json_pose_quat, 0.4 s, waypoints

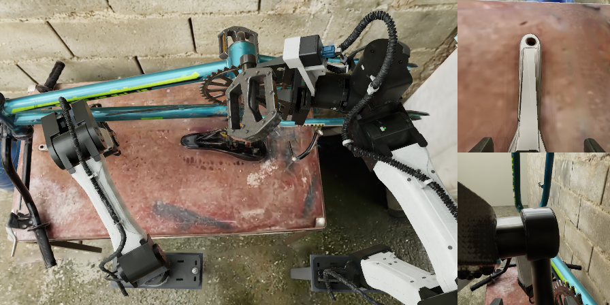R 280 26 582, 13 99 -2, 99 -13 1, 40. L 366 557 37, 12 80 -59, 99 -4 14, 58. Camera -4 51 1090, 31 2 -95, 2 -100 -1
{"right": {"position": [0.280, 0.026, 0.582], "rotation": [0.460, -0.535, -0.473, -0.528], "gripper": 0.040}, "left": {"position": [0.366, 0.557, 0.037], "rotation": [0.264, -0.622, -0.639, -0.368], "gripper": 0.058}}

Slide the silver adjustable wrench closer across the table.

{"right": {"position": [0.290, 0.031, 0.592], "rotation": [0.437, -0.532, -0.469, -0.552]}, "left": {"position": [0.362, 0.570, 0.033], "rotation": [0.241, -0.719, -0.557, -0.339], "gripper": 0.059}}
